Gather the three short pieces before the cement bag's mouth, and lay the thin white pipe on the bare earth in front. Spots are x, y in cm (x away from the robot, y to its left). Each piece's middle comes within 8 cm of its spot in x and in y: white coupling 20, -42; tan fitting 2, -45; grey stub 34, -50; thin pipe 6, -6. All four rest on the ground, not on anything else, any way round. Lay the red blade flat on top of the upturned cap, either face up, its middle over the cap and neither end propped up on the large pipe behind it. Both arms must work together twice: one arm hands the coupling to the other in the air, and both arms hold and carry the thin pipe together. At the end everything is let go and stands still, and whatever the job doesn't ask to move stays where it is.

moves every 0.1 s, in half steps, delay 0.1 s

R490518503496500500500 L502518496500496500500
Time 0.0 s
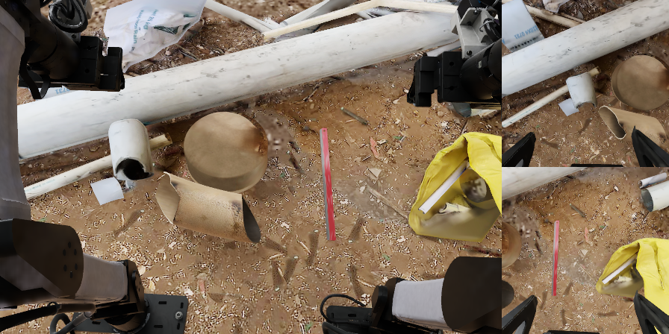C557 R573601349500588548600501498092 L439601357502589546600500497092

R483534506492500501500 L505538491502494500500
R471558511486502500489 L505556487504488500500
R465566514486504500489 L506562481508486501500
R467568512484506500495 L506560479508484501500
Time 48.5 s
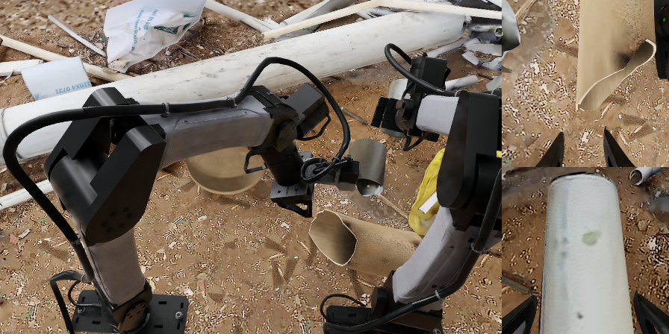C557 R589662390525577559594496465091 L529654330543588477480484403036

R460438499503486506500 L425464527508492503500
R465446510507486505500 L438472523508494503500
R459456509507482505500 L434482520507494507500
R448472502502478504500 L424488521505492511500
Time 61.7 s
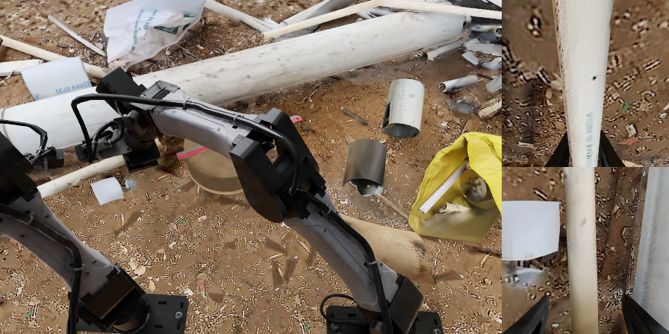C557 R432667366452586517459461582068 L384668340502600496549496413025

R500500500500500500500 L500500500500500500490
R500500500 L500500500
hold
hold
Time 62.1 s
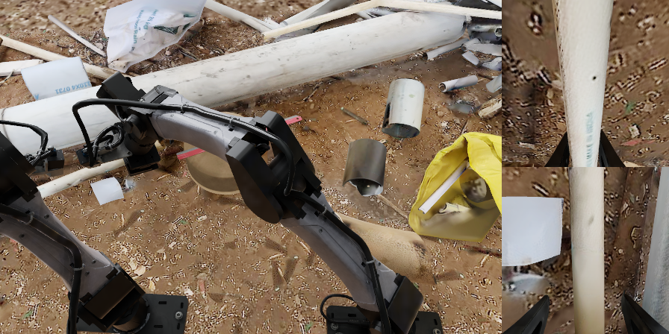C557 R432669366452586517459461582068 L384668340501600496549496413025

hold
R500512502502498498500 L500494502504502500490
R497522506504496498500 L500488502506504499490
R497522506 L500488502506504499490
R499522508 L500488502506504499490
R499522506504498498460 L500488502506502499490
R499524506504498498460 L500488502506502499490
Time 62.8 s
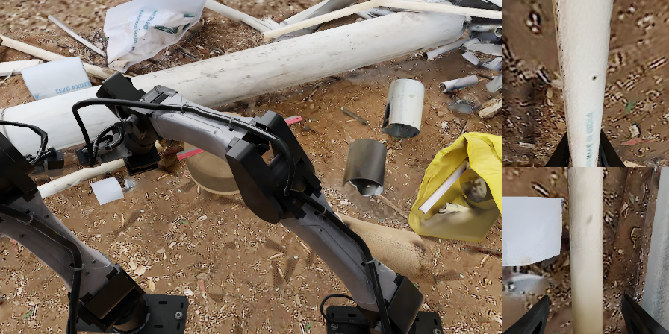C557 R432669366452586517459461582057 L384668340501600496548496412025

R499522508504498498462 L500488502506502499490
R501520506502498496480 L502488504506502499490
R501520506502498496482 L502488504506502499490
R501520506502498498482 L502488504506502499490
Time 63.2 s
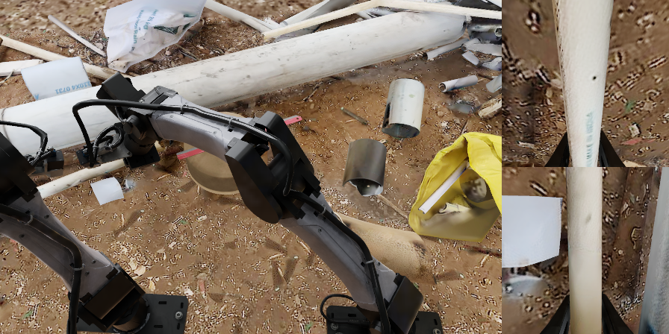C557 R431670366452586517458461582027 L383668340501600496548496412025

R501520506502498498482 L502488504506502499490
R500520504 L502488504506502499490
R504504502 L504484502506502499490
R506488499 L508482501506502499490
R516468496 L510460503506502501490
R521444494 L511438509506502501490
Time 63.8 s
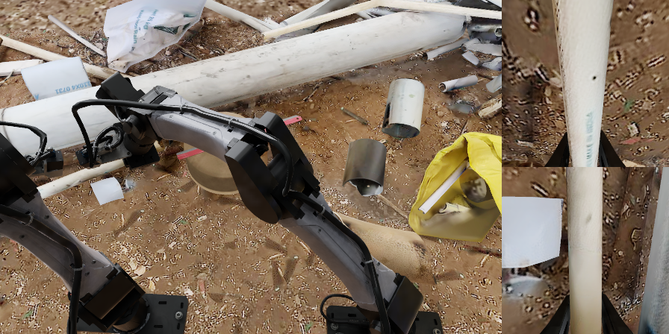C557 R431669366452586516458461582027 L384668340501600496548496413025

R531418490 L521410508508502501490
R535402490 L521390512510504503490
R537388492 L525382511511502505490
R538384496 L527382511511502505490
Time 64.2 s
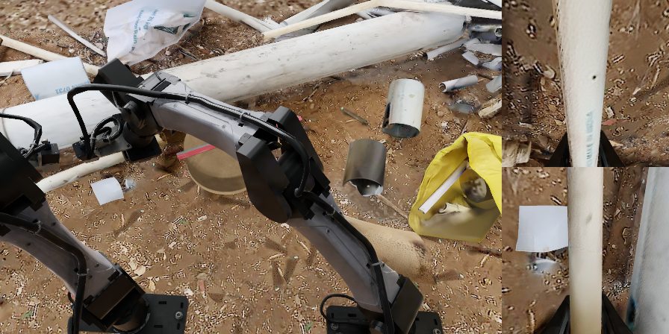C557 R435658363453587515457462582027 L388657336503600495549494413025

R523422505506500501490 L516422514511502507490
R507460511508500503490 L502456518513502507490
R503492508 L498484514509504505490
R500500504 L497492510507504505490
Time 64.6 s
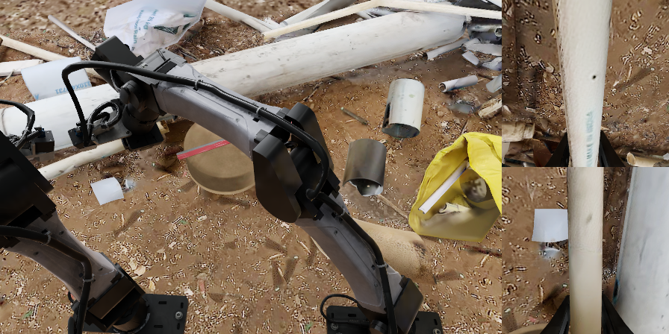C557 R438648362453587515456462581027 L391647335503600496549495413025

R502500504 L499492510506504503490
R504500504 L501492508506504503490
R506500503 L503490508506504503490
R506500503 L503490510504506504490
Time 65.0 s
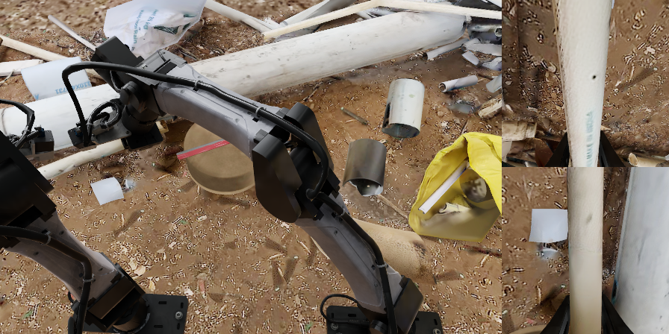C557 R438648362453586516456461581027 L390647335502600497549496413025

R506498503 L503490508504506504490
R506498503 L503490508504506502490
R506498501 L503490508504506502490
R506498501 L503490508504506504490
R506498501 L503490510504506504490
R506498503 L503490508504506502490
R506498503 L503490508504504502490
R506498501 L503490508504506502490
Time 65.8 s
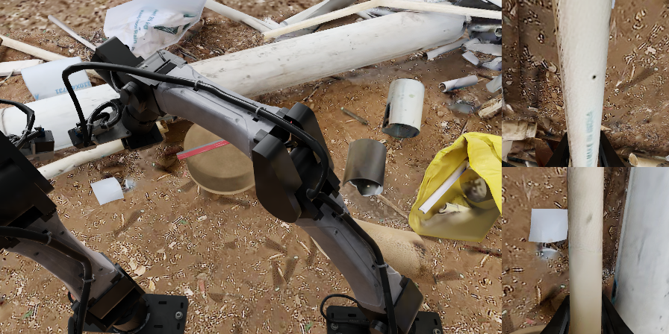C557 R438648362452586516456460581027 L390647335502600497549496413025

R506498501 L503490508504506502490
R526506497500506498490 L522496501504508502490
R545510493498508498490 L540500495502512502490
R570506482496512496490 L559496489500514500490
R584500480494516497490 L568490494498518500490
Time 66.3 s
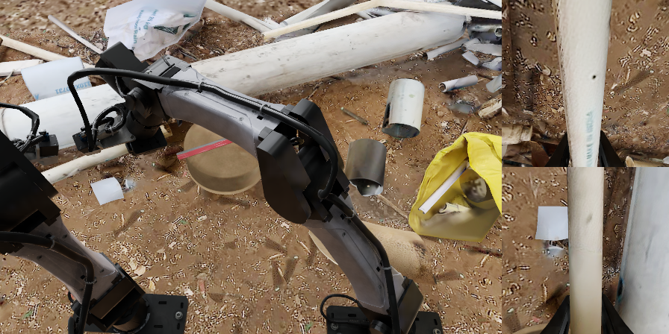C557 R441650360453587516457461581027 L393648333502600496549496413025

R585496482494518497490 L564486499498520500490
R586496480493518495490 L564486499498520500490
R586498476491518495490 L564488495496520500490
R582500478492518497490 L560488495496520500490
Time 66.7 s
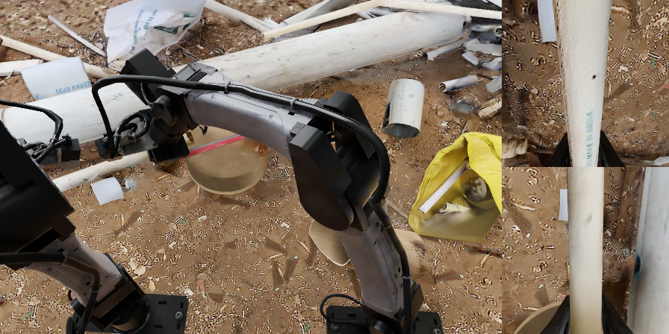C557 R453649355455588517461464585027 L404647332504600494543493410025

R582498476492520497490 L560488495498520500490
R585498472492520497490 L564490493496522500490
R580500475492518497490 L560490493496520500490
R580500475494518497490 L560490495498520502490
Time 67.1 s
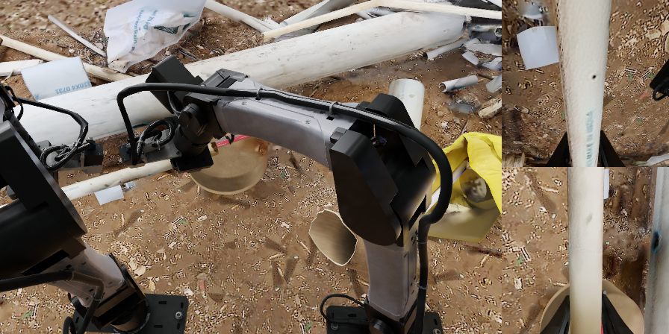C557 R465648349458589517467468589027 L414646330505599490536489407025

R581502473492518497490 L560492495498520502490
R581502471492518497490 L560494493496520500490
R581508473492520497490 L564500495496520500490
R585516470492520497490 L570510492496522500490
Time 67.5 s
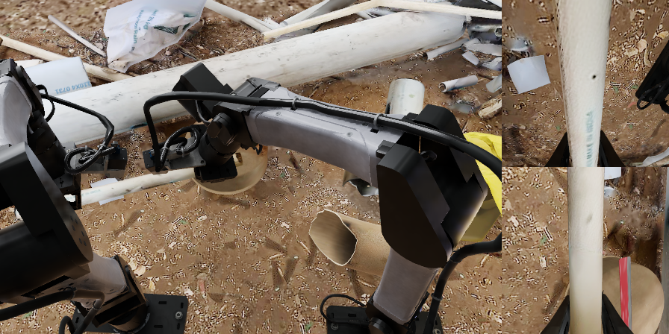C557 R477647344460590517474471592027 L425646328505599487529486405025

R566516478494516497490 L554510494496518500490
R560528479494516497490 L548522496496516500490
R560542479494516499490 L546536501496518500490
R552538482494514499490 L540534497496514500490
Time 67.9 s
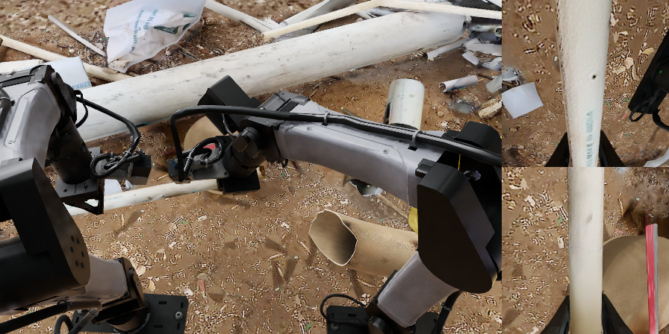C557 R487650339463591517480474594027 L434649327505599484522483404025

R547546485494512499490 L538544496496512500490
R547556487496510498490 L536556496498512500490
R541550487496510498490 L532550494496512500490
R539552485494510499490 L530552495496512500490
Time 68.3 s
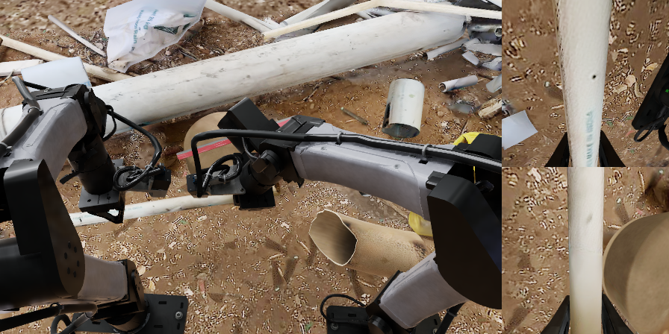C557 R494658335465592517484476596027 L441657326505598482517481403025

R537562488494510499490 L528560497496512500490
R533568486494510499490 L521568494494512501490
R527566487494508499490 L513564492494510501490
R517550492494506499490 L506548495494508503490
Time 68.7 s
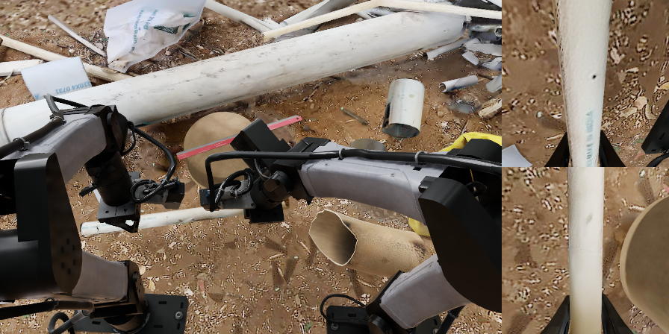C557 R499667333466592518487476596027 L445667326505598482514481403025

R514540496494504499490 L501536494494506503490
R510532499496504500490 L500526496496506504490
R510530499 L497524494496504504490
R510524497494504499490 L497520494494504503490
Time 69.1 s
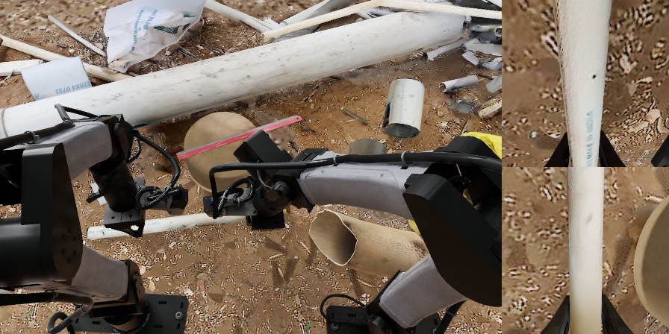C557 R499672333465592518487476596027 L445671326505598482513481403025

R510520497494504497490 L497520494494506503490
R504510498494504497520 L496510498494506503521
R500500496494504497520 L494498503494506503521
R500500496496504496515 L494498503494506503516
